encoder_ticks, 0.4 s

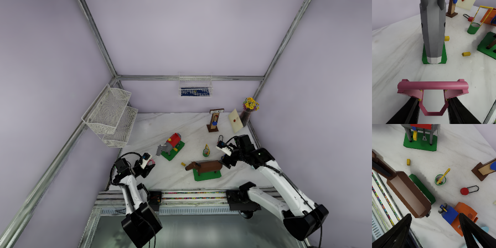R joints 22 52 52 -58 -14 -32, 197 -180 191, 38 41 -83, 83 -55 11, 85. L joints 39 42 20 -49 53 68, 187 281 104, 65 -50 -57, -63 -78 -3, 45. Camera -125 63 892, 63 -2 -77, -1 -100 1
2298,2640,2636,1393,1887,1678,85,2487,2523,2281,1495,2648,2819,45

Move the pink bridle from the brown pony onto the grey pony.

2298,2640,2636,1393,1887,1678,85,2380,2495,2263,1614,2614,2647,0
